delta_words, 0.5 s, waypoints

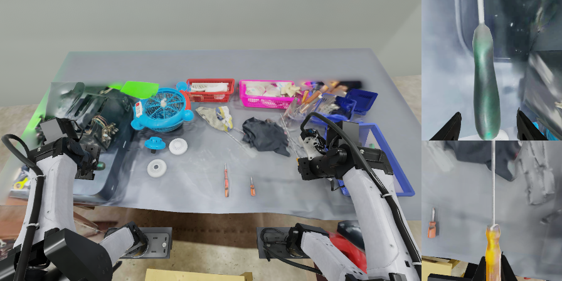R 299 599 226, -4 96 29, 99 -1 15, 13. L -410 596 244, -32 91 27, 8 -26 96, 58. Camera 747, -1 87 49, 100 1 0

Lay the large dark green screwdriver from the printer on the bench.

R left 153 down 44 near 19 tipnear 4 cw 6 tipright 1 close 13 L down 16 near 1 tipaway 0 open 1
